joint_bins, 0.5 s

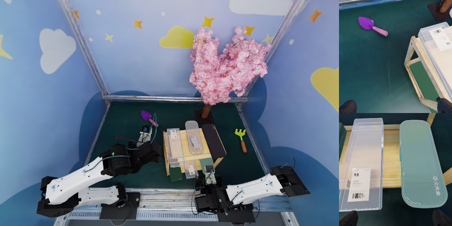R joints 99 67 27 -54 52 94, 107 -152 81, 78 9 -62, 12 -99 1, 90. L joints -67 61 77 -76 -38 -46, 177 149 302, 73 -12 -68, -18 -98 -1, 91. Camera -123 57 899, 64 -1 -77, 1 -100 2

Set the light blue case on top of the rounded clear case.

122 109 111 118 133 132 249 128 128 128 128 128 128 254
